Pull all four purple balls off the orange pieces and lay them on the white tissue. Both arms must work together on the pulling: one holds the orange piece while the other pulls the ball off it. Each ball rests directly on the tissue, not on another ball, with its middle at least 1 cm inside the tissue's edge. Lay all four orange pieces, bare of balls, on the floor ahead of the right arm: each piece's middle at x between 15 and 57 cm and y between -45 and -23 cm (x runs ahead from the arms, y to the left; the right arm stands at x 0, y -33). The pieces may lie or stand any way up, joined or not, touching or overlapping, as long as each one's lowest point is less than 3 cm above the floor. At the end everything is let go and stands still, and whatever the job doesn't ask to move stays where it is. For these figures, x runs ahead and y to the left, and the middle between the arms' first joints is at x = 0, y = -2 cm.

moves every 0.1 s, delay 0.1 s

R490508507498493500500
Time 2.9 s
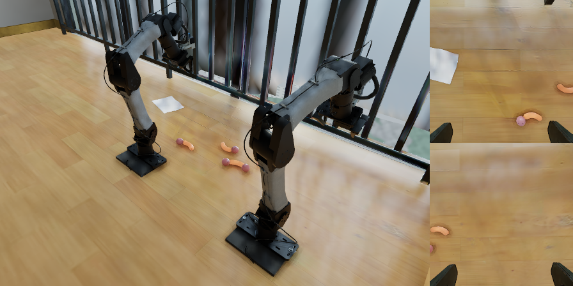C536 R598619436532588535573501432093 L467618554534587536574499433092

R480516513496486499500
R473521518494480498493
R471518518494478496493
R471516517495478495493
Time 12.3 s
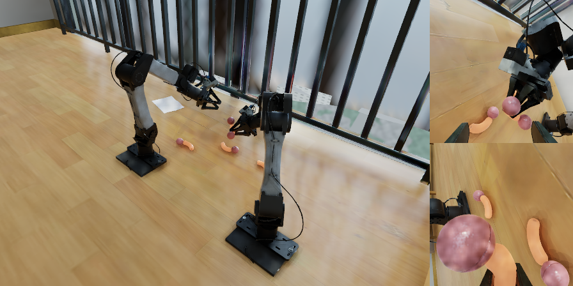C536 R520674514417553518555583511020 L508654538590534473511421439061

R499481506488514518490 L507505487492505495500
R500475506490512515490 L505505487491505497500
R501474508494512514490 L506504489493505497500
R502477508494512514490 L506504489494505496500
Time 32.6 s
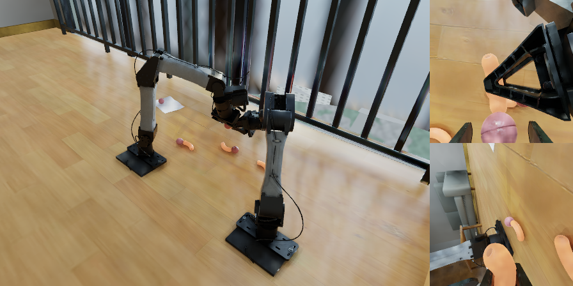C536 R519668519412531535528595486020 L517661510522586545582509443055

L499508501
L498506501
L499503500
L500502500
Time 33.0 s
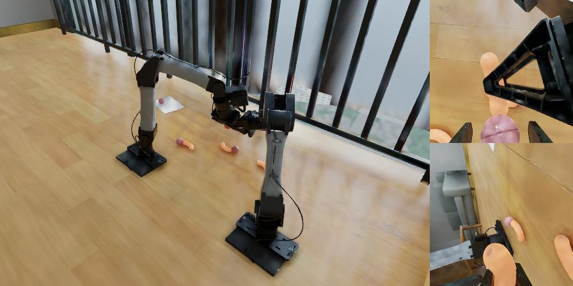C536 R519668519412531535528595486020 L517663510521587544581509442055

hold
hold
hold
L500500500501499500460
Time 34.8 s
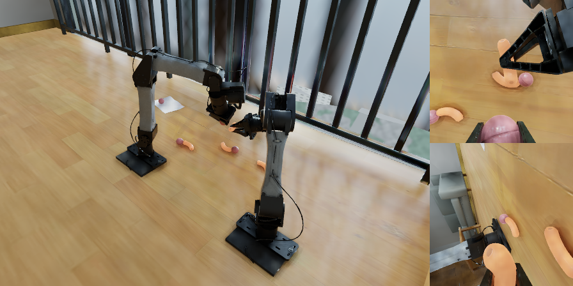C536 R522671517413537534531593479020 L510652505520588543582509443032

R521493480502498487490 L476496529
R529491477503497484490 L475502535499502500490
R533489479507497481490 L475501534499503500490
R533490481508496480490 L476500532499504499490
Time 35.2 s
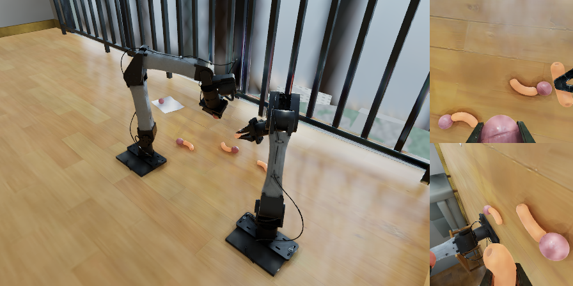C536 R529674506418550528541585468020 L502653517518588543584509446032

R532491480506496480490 L476501531499505499490
R532495477504496480490 L476501531499505499490
R533498476502496480490 L476502530499506500490
R532500472500496480490 L477502530499506500490
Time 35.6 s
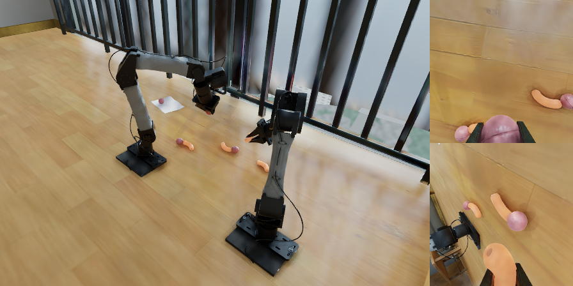C536 R540673498429565526557576469020 L495656529518588543585508448032

R532503470498496481490 L478503529498507500490
R532504469497497481490 L478503529498507499490
R532504468497497481490 L479503528499507499490
R532504467496497481490 L480502528499508499490
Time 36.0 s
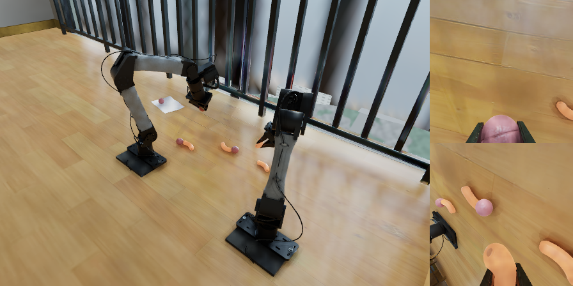C536 R551675489442578522571562466020 L487659542517589541586507449032

R532504467495497481490 L480502528499508499490
R533504467495497481490 L480502528499508498490
R533505466494497481490 L481503528499508498490
R533504466494498481490 L482503528499508498490
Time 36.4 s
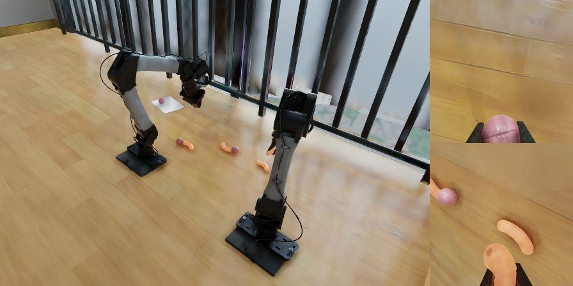C536 R561677479457589517581546464020 L479661554518590540586506449032

R533504465493498481490 L483505528499508499490
R533504465493498481490 L484508528498508499490
R533504465493498481490 L484507528499508499490
R533506465493498481490 L485505530499508498490
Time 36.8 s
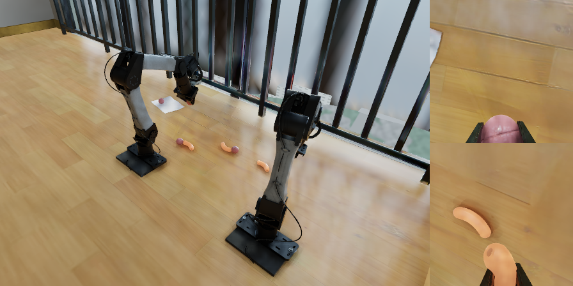C536 R571679468474596509588527461020 L470664565517591538586505449032

R534507465492498482490 L486502532500508498490
R534508466493498482490 L488499534501507497490
R528517472494498485490 L489494538503507496490
R521525478495497487490 L488493540503507496490
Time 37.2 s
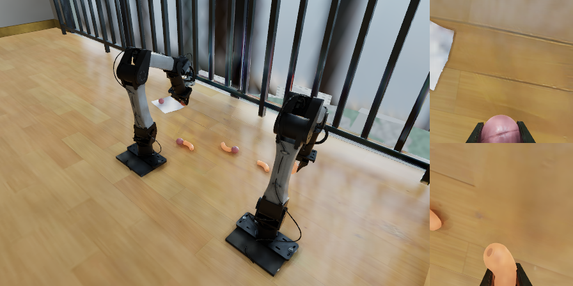C536 R582683458491600503591509460020 L463669575516593534585504448032

R514530482495497490490 L488493540503506496490
R508528486495498494490 L489494540504506496490
R503526490496499498490 L489493540504506496490
R500519493496499500490 L487493540504506496490
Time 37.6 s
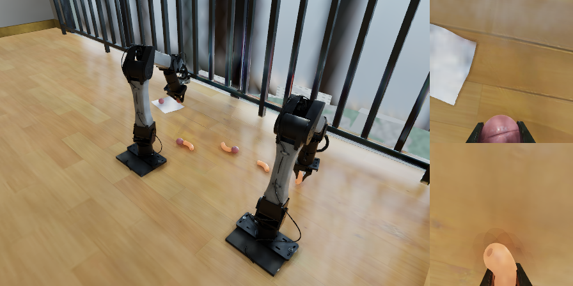C536 R586691456500600503592501462020 L456672587517593533585503448032

R498514493496500501490 L486494541504506497490
R498508495497500501490 L486494541504506497490
R498506496 L486495541503505497490
R498506496497500501519 L485495540503505497490
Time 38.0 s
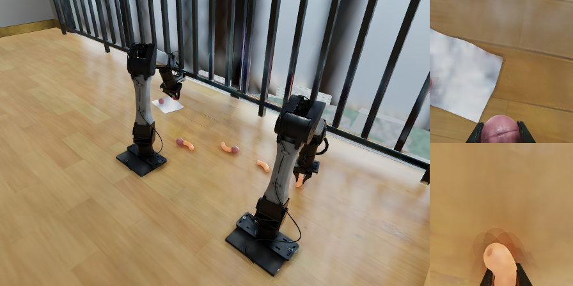C536 R586693455500600501593500462020 L449675599518593533585502448032

R498506496497500501519 L485496539502505497490
R498506496498500501515 L485496538502505497490
R498494497 L485496539503505497490
R499482498 L484497539503504497490
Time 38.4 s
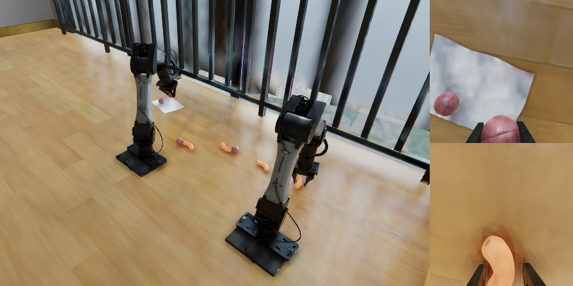C536 R585694454499600499593500462038 L442678612518593531585501447032

R501473501 L484497538502504497490
R499462515504497498500 L485501537502504497490
R495454525506494496500 L485504537503504497490
R492455528507493496500 L488504532503504497490
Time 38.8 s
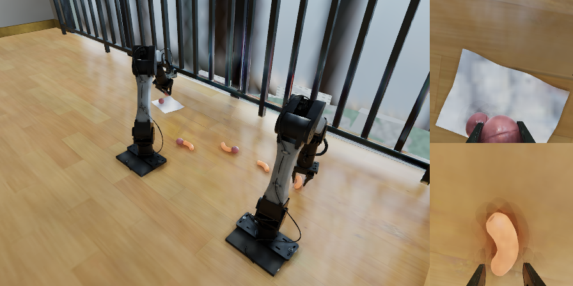C536 R583688452496600493593502463038 L435681624519593531585500447032

R482467532507490496500 L493511522502504497490
R475477535507489497500 L498517514503504497490
R470482535506488497500 L502520510503504497490
R470484535505489498500 L503519506502503497490
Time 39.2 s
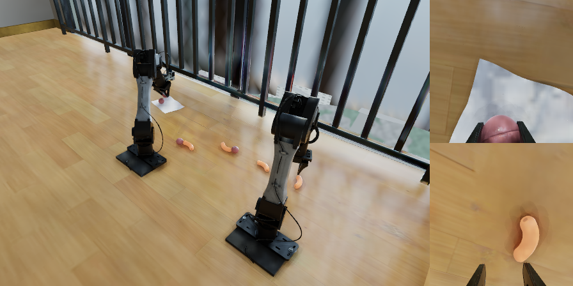C536 R575682460498600496597501477038 L432688630519593532585501447032

R469487534504489499500 L503520500500503498490
R468490534503489499500 L503513498500503498490
R466492534502488500500 L503506498500503498490
R467491533502489500500 L503501499500502498490
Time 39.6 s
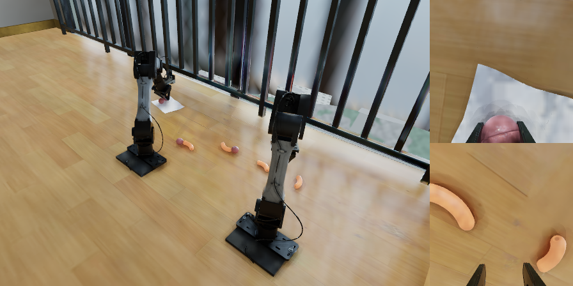C536 R565681469499600497600500491038 L432693630519593532584501446032

R466491534503489500500 L503501499500502497490
R465491534503488500500 L503501499500502497490
R465492533503488500500 L503501499500502497490
R465492532503488500500 L503501499500502498490
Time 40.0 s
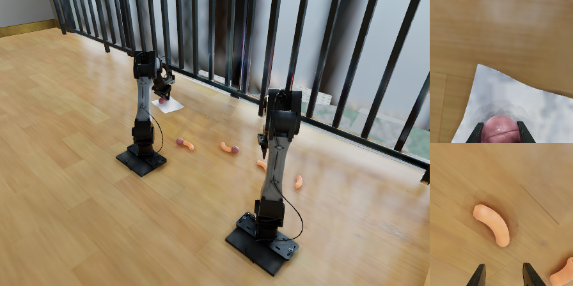C536 R554680479500600497600500505038 L432693630520593532584500446032

R464492532503487500500 L502501499
R464492532503487500500 L502501499
R464492533502487500500 L501501499500501499515
R463492533502486500500 L501501500500501500515
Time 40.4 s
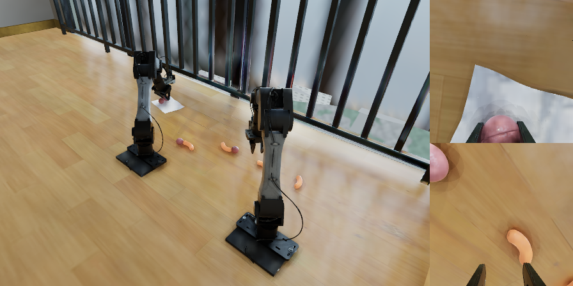C536 R543680488500600497598500518038 L433693630522592532583499445033

R464492532503486501500 L501501500500500500513
R463492531503485501505 L500489501
R462492531503485501505 L500478501
R462493531503485501500 L500470502
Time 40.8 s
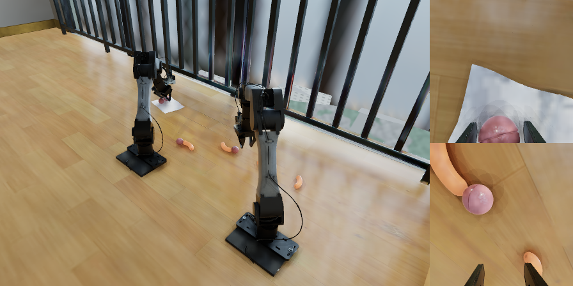C536 R533679497500600497595500532043 L433694628523593528583497444046

R464494528502486501500 L502458505504500500500
R468494525502487501500 L504453505506500501500
R472494522503489501500 L505451503506500501500
R480494515503492501500 L504451506508500501500
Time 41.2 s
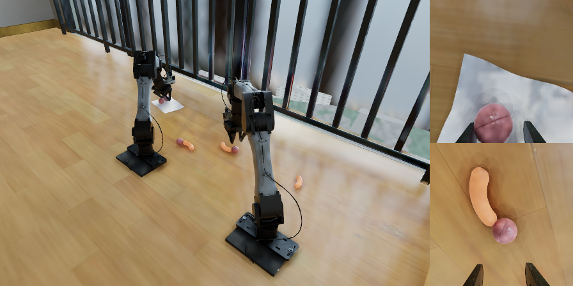C536 R524679505501600497590501544043 L433691625523594524583494445046

R482494512502493501500 L506450507509499501500
R483494511502494501500 L507452505509499501500
R482495512502494501500 L508455502508499501500
R482496510502494501500 L509459501507499501500
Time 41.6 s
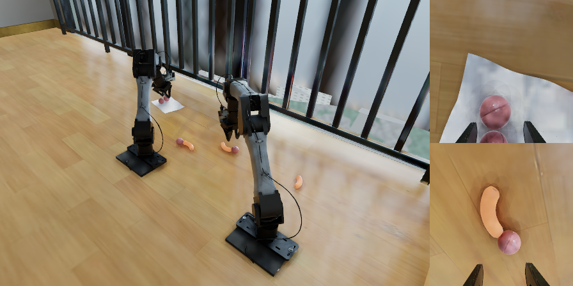C536 R521678508501600497588501548043 L433685626523593527583496444046

R483496509502495501500 L510463498505499501500
R484495508502495501500 L510468495504499501500
R485495508502495501500 L510470495504499501500
R485496508502495501500 L510469495504499501500
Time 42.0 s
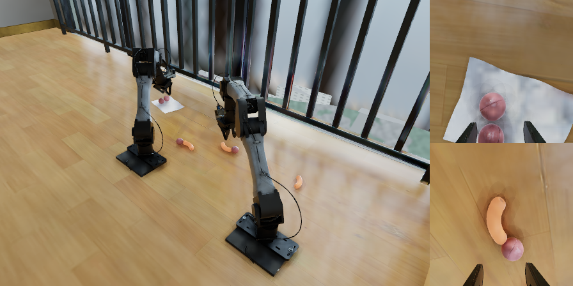C536 R518678510501600497586501551043 L435682625523593528583497444046

R487496506502496501500 L508470497504499501500
R489497504502497501500 L507473498504499501500
R490496502502497501500 L505475499504499501500
R491496502502497501500 L505476499504499501500
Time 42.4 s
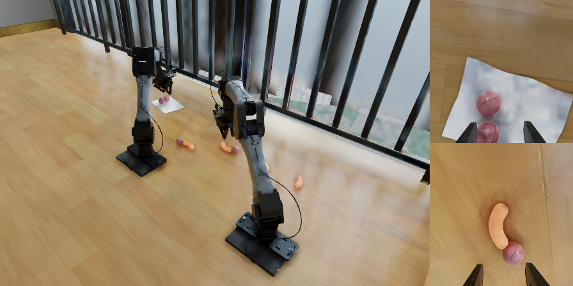C536 R517678511501600498585501552043 L435680624523593529583497444046

R491495501 L505476499504499501500
R491495500 L505476499504499501500
R492496502 L504478500503499501500
R495498501 L502486500
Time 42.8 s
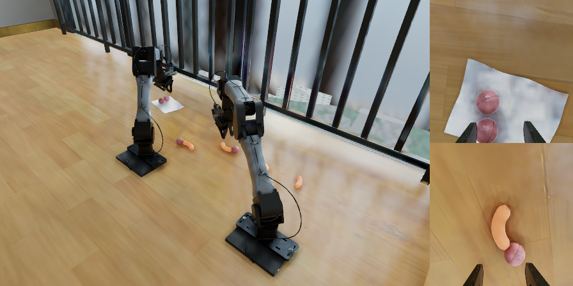C536 R515677511500600499584500554043 L437675624523592531583498444046

L500495501
L499498503
L500498503
L500498503
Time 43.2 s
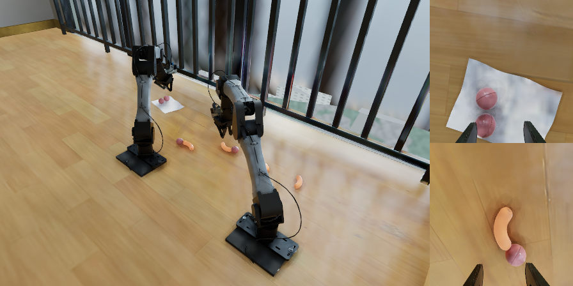C536 R515677511500600500584500555043 L437675623522593531583499445046

L500498503
L501499502
hold
hold
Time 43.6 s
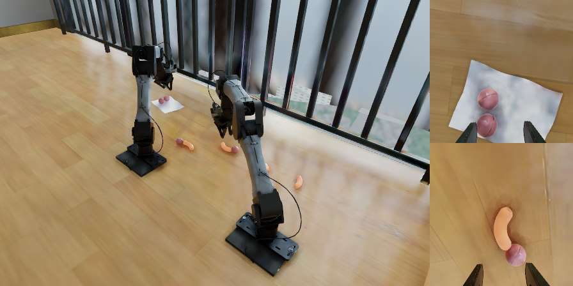C536 R515677511500600500584500555043 L437673624522592532583499445046

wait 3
L500502500
L500502500
L500502500
L500502500
L500502500
L500502500
L500503500
L500503500
R498515500 L507502487500499497500
R496530501499500500500 L514502475500499494500
R495533499 L519500467499498492500
R495525499 L523489465501498490500
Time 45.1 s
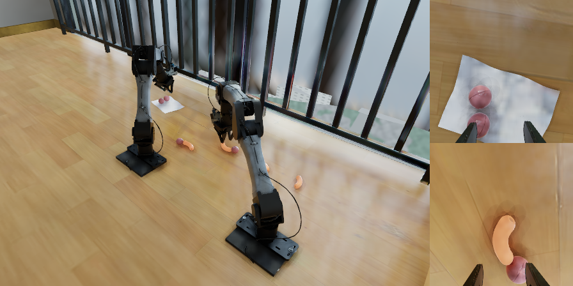C536 R515687511501600497584501555043 L439677618524593529584496445046

R496522499 L525484464503498489500
R498514499 L522486466502498490500
R498502501 L523490465501498489500
R498498501 L524493463500497488500
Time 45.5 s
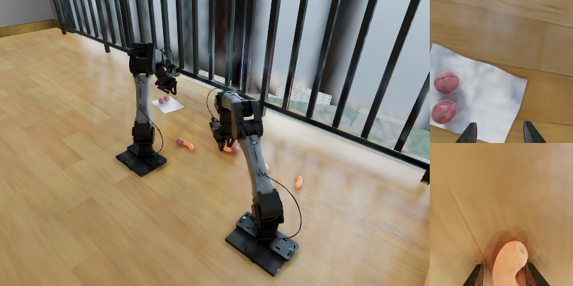C536 R514694511501600497583501555043 L446674608531589532584490447046

R498498501 L522495464499498489500
R498498501 L523493464500498489500
R498498501 L524493463501497488500
R498498501 L522494464500498489500
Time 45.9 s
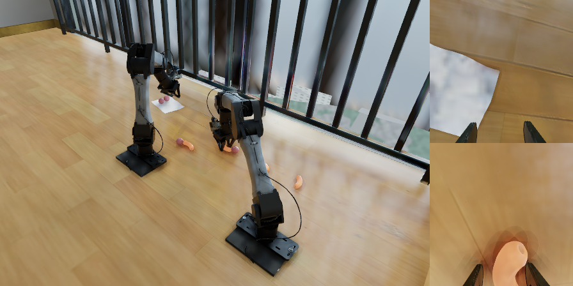C536 R514694511501600497583501555043 L452674597539586533584482448046

R498498501 L521494465499498489500
R498498501 L520495466499498490500
R498498501 L521497464499497489500
R498498501 L522496464499497489500
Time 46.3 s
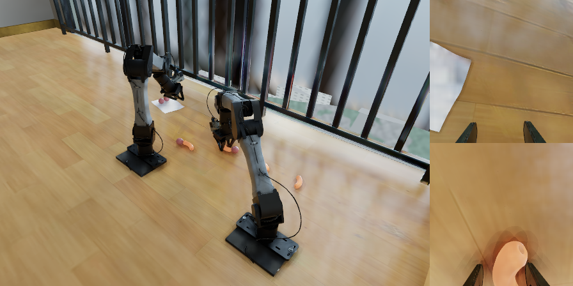C536 R514694511501600497583501555043 L459672587546582533582475449046

R498498501501501500460 L522497460499497488505
R498498501501501500460 L524497458498497488505
R498498500501501501481 L520498462498498489500
R498487500501501501481 L520499463498497489500
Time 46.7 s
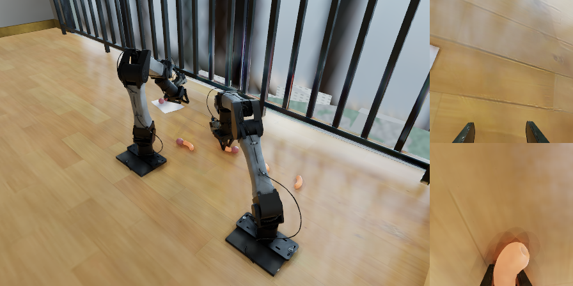C536 R514694511501600497583500555020 L466671575553577534580466451050

R498476500500501501481 L520500462498497489500
R498470501 L519501463497497490500
R496463510504504506490 L517500465497497490500
R497463510503507511490 L517502466497497490500
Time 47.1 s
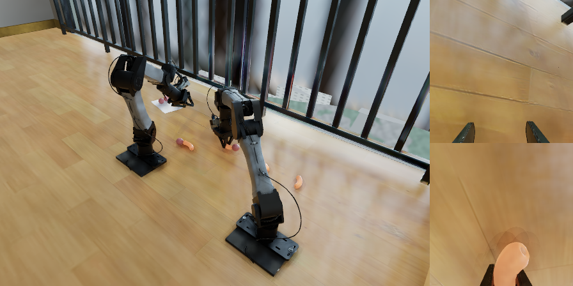C536 R514688510501600496584501555020 L472669565560572536578459452050

R499469509501510517490 L517503464497497490500
R501476510501513521490 L517503463496496491500
R505483509499515523490 L515504464496495491500
R504482507498516524490 L514504467496494492500
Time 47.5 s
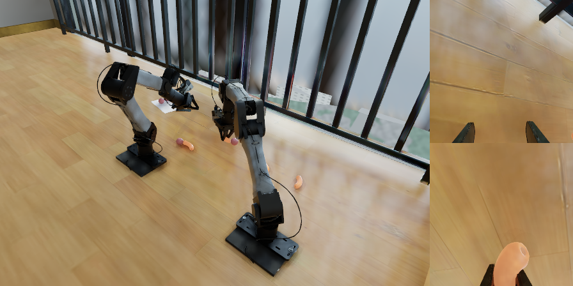C536 R514681511485599496588515546020 L480668553568565535572451451050

R500480506499516525490 L513506468496494492500
R498478505499515525490 L512507469496493492500
R499472505500515525490 L511507470496493493500
R499464508502516526490 L511508471496492493500
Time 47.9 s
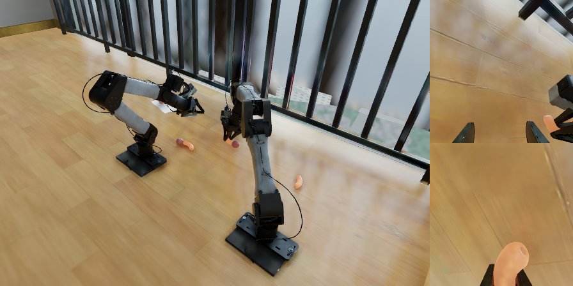C536 R516684512464593494588536530020 L487667541574559533567444451050

R500461508503516526490 L510508472497491493500
R500462507502516526490 L509509474497491493500
R500463506501516526490 L508508476497490493500
R500463506501515526490 L508508478497489494500
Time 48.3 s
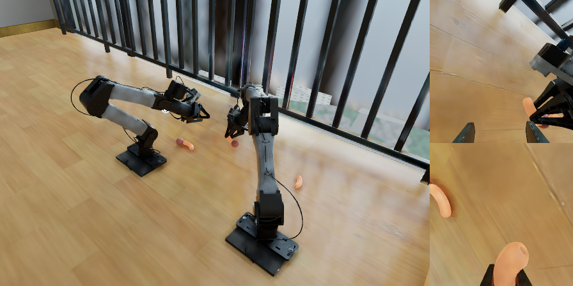C536 R516681514444583502582555515020 L494666529579552532561437452050

R500463506501515526490 L508508479497489494505
R501461506501515526490 L507508481498488493500
R502460505501516527490 L507509481499488493500
R502460505501516527490 L506510482499488494500
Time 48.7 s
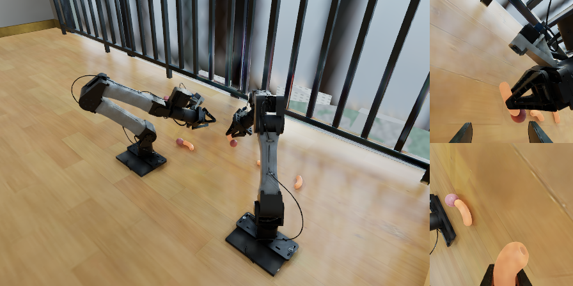C536 R517679516428569512569572503020 L501664517584543532554430453055

R503460504499515527490 L506512483499488495500
R503460503498514525490 L504510487499488495500
R503463502498510520490 L499510495500488497500
R503464501498509518490 L497509498500489497500
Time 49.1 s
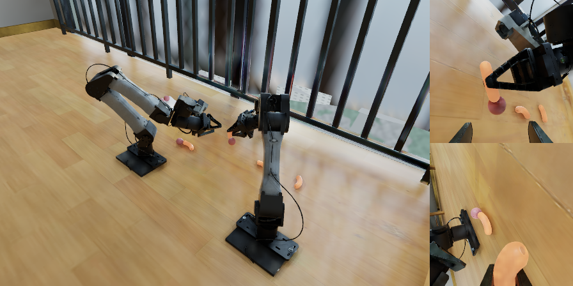C536 R518676517418553522552585492020 L505666508585540534552427456055

R503465503501508516490 L499505498500491496500
R505466501500507515490 L499506497501492497500
R505467500499506513490 L499506498501493498500
R506469501501505511490 L499504500501494498500
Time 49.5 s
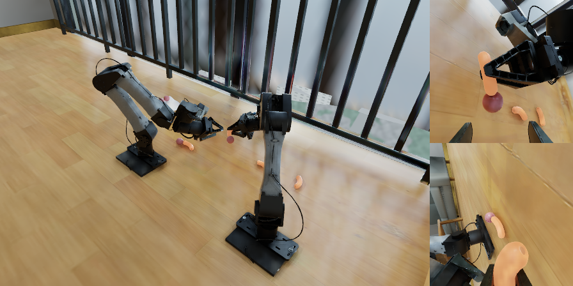C536 R518674518414543528541590487020 L507667504585537537551425458055

R506470501501505510490 L499501501501494497500
R506470501502504509490 L500499500501495497500
R506470501501504509490 L501499499501496497500
R506471501502504509490 L502497499500496496500
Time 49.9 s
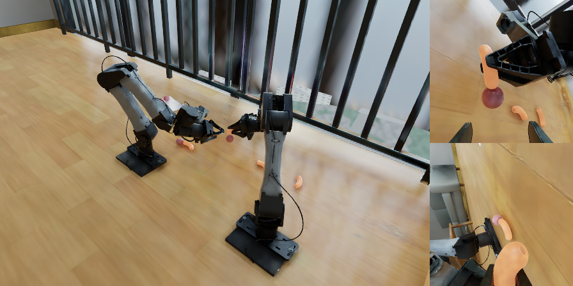C536 R518673519413538531534593485020 L508668502585536539551424459055

R506472501502503507490 L501497500500496497500
R506473499501502505490 L500496502500496497500
R506473500503501504490 L500495504501496497500
R506473501505500503490 L499496504501497497500
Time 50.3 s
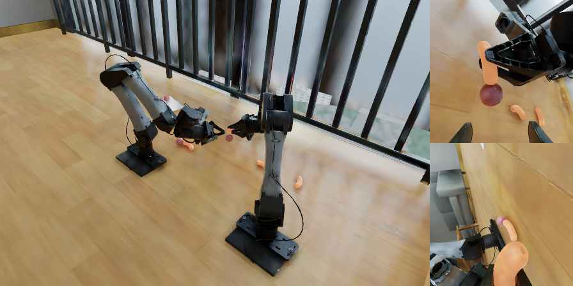C536 R518673519412535533530593481020 L508668501585535539550424460055

R506473502505500502490 L499496504501497498500
R505477502505500502490 L499497504501497498500
R503485502504500501490 L499498503
R501492502 L499499502
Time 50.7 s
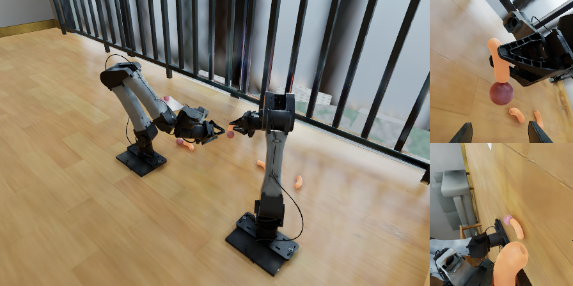C536 R519667519412532534528595484020 L509667502585533541550423460055

R501497502 L499501501
R500499502
R500499502
R501499502
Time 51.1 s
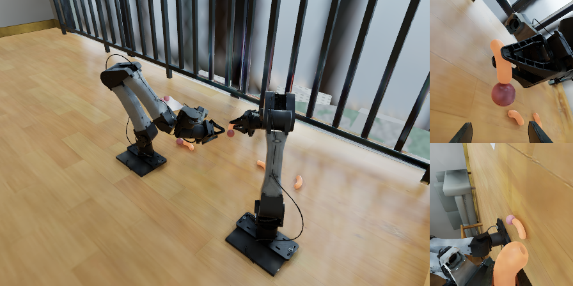C536 R519666519412531535528595485020 L508667502585533542550423461055

hold
hold
hold
hold
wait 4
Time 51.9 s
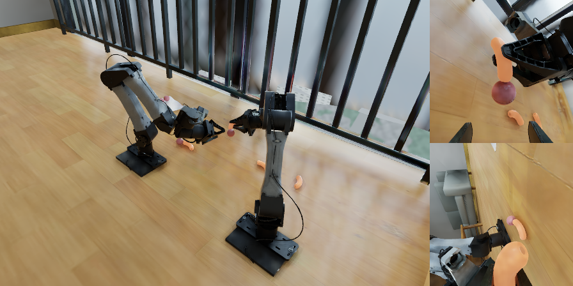C536 R519666519412531535528595486020 L508667502584533542550423461055

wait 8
L510502505500501501500
L519503510
L523503512
L524497510
L520491505
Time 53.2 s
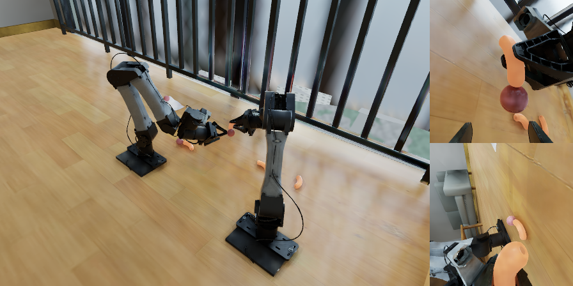C536 R519666519412531535528595486020 L512671505584535542552423462055

L518492505
L517493506
L517493507
L516493506
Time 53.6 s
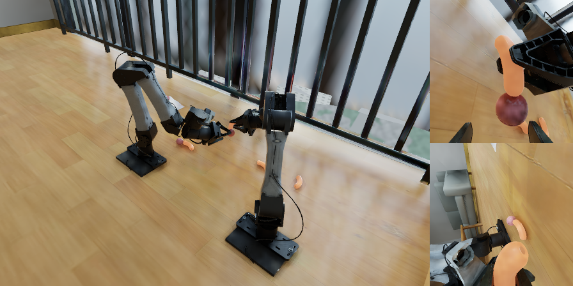C536 R519666519412531535528595486020 L516672506584536541551424461055

L516492507
L516492507
L516493507
L514492506
